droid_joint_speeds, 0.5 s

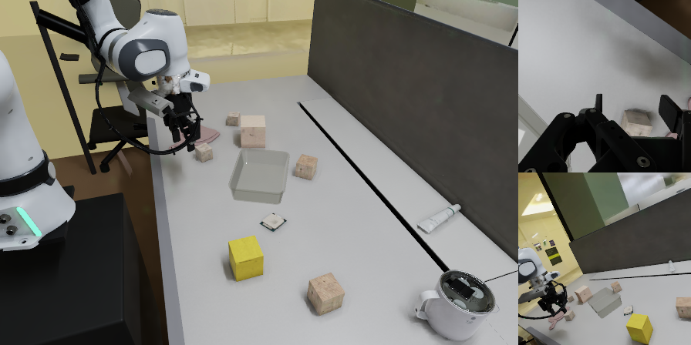R joints 27 9 2 -159 3 170 -3, 334 187 102, 0 1 -100, -47 88 1, 64. Camera 283 -641 607, 25 76 -60, 95 -31 1

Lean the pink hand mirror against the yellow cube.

[0.25, 0.19, 0.01, 0.18, -0.08, 0.01, 0.18, 0.27]
